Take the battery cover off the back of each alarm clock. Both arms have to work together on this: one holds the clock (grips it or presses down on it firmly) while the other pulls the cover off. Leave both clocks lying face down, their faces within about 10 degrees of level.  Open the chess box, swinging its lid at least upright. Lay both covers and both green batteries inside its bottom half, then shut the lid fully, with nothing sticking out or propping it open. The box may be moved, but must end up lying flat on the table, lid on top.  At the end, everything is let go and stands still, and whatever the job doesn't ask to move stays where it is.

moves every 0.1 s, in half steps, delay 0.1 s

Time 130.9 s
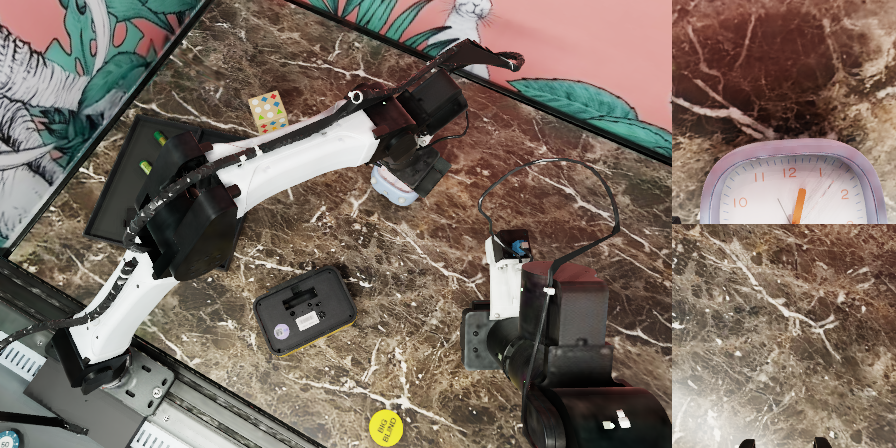C571 R544647275499588548600500503026 L528677341525593528576499434095

L501538499500490503500
L500544497499494504500
L499538499500496506500
L501532499
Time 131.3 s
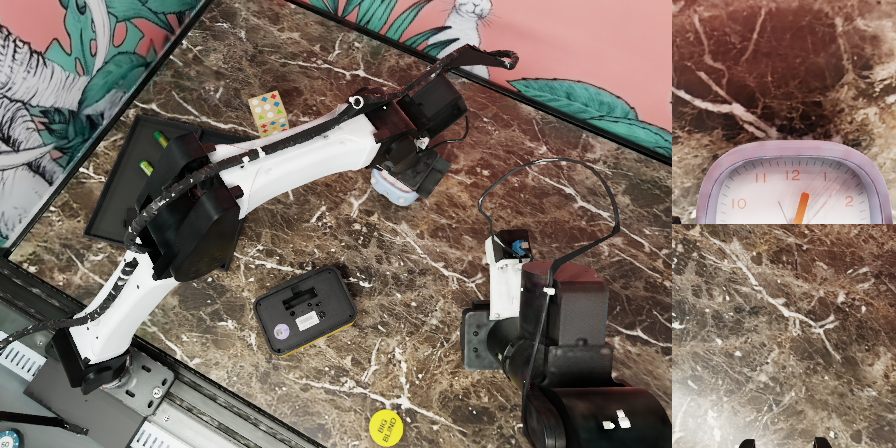C571 R544647275499588548600500503026 L528678341525593528579498438095

L501530499
L500530497
L499532499
L499532499
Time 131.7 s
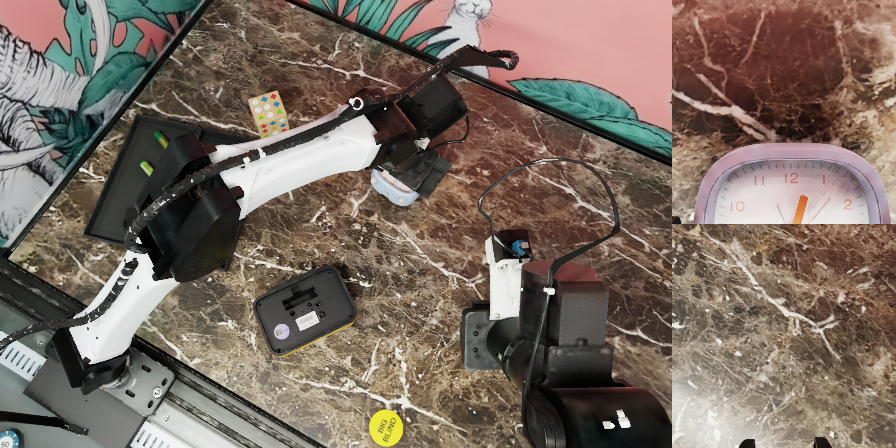C571 R544647275499588548600500503026 L528678341525592529579498438095

L499532499
L497530497
L497524497
L497512500
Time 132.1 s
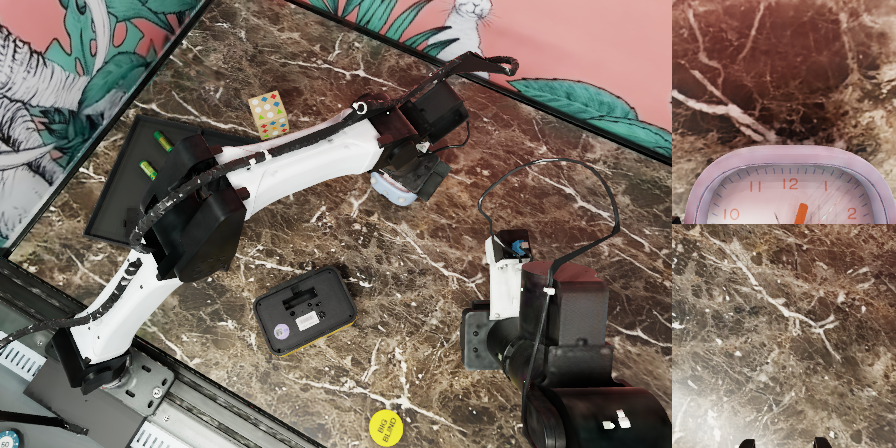C571 R544647275499587548600500503026 L528682340523593529579500439095

hold
hold
hold
L500498500500500500460
